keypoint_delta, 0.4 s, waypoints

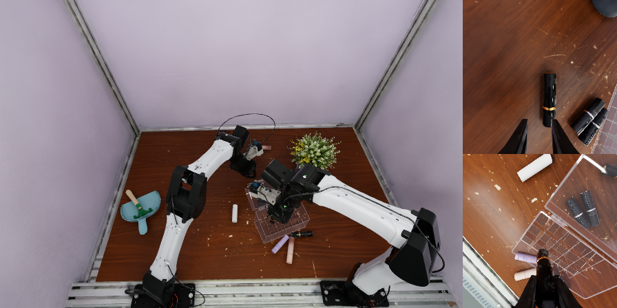R 125 722 326, -19 98 9, 53 2 84, 18. L 64 814 541, 47 88 0, 66 -35 -67, 26. Camera 868, -2 78 63, 100 2 0

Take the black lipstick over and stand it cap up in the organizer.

R499502501510500523491498492 L501508497496503497502501490
